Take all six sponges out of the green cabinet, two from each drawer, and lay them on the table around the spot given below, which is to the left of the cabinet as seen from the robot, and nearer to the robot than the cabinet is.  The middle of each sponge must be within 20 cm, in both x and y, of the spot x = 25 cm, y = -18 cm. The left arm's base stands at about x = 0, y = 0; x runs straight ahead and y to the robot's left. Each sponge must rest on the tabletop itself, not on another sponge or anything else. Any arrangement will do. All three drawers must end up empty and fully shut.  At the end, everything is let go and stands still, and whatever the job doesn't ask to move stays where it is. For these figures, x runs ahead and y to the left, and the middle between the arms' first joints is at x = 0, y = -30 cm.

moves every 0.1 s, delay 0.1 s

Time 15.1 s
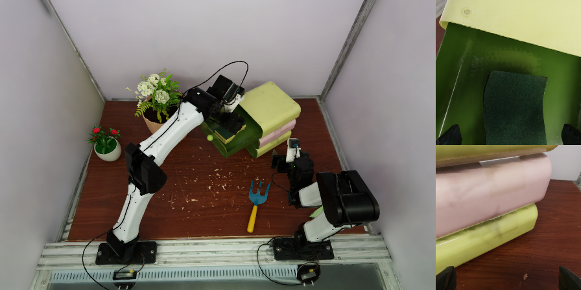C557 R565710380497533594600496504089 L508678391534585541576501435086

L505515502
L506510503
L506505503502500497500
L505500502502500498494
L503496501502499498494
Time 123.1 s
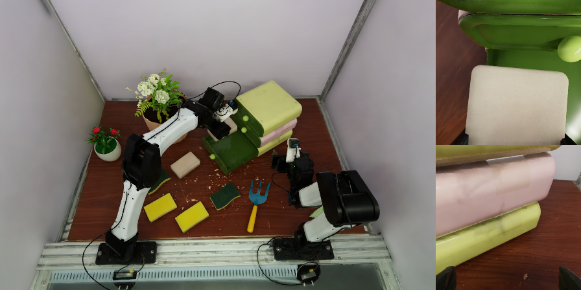C557 R565710380497533594600496504089 L501702401537586536560508421061

L500507499
L500507499
L500507499
L500506499
L500506499
L493503487
L486500475
L480491465
L482469467505500498490
L485457471508500496490
L491462483509500496490
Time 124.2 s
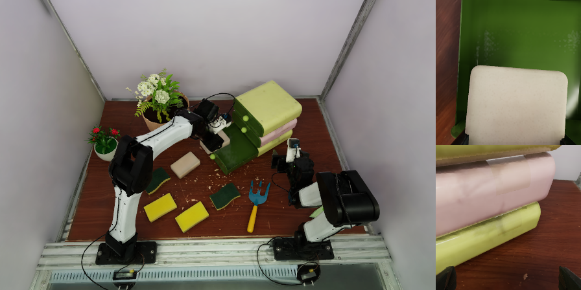C557 R565710380497533594600496504089 L493707388532590529560504420061

L490473480507499497490
L487482475505499499490
L482484466503499500490
L487480476505499499490
L487480477506498498490
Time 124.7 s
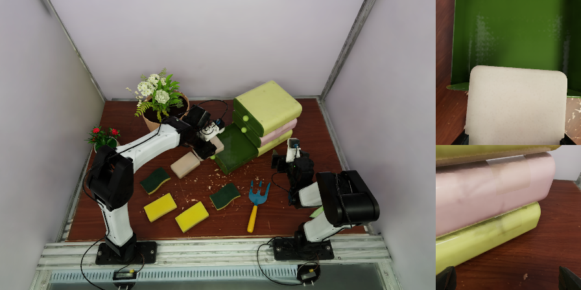C557 R565710380497533594600496504089 L486701375533589531559506420061

L484486474505498498490
L480492467503498499490
L486490476504498499490
L488494479505497498490
L487502477505497498490
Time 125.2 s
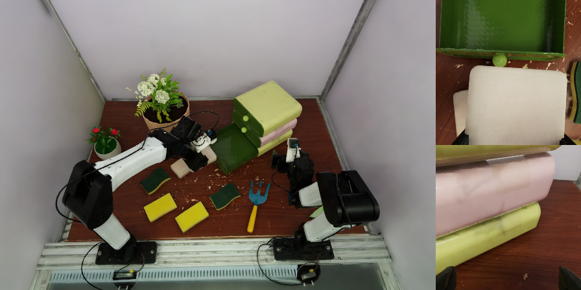C557 R565710380497533594600496504089 L479700363533589532559507420060

L482510471504497498490
L487504480504497498490
L491506486505497497490
L493512489506498496490
L490523483505498497490
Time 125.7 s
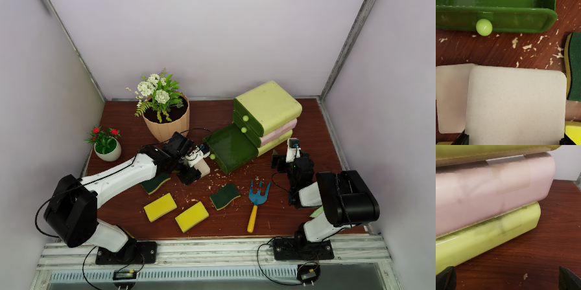C557 R565710380497533594600496504089 L473707353532589531560506420060

L494515489505498497490
L499514497506498496490
L503514503507498496490
L502518502506498496490
L502517502505498497490
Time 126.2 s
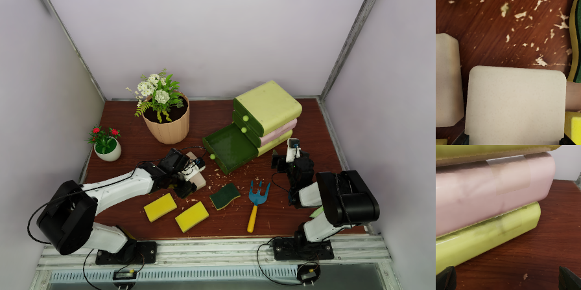C557 R565710380497533594600496504089 L469720345532589531560506420060

L504509505505498497490
L505508506505499498490
L504508506504499498490
L503510505503499499490
L502509504503499499490
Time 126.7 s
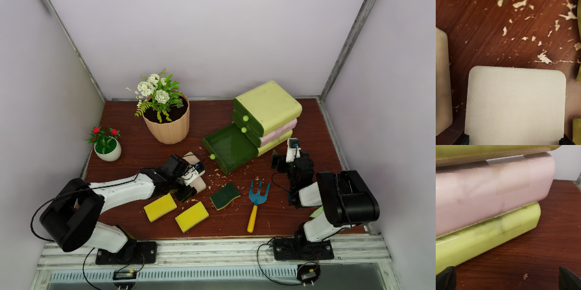C557 R565710380497533594600496504089 L469724345534588533560507420060

L503507505503499499490
L503507505503499499490
L502507505503499499490
L502507504503499499490
L501504503503499499529
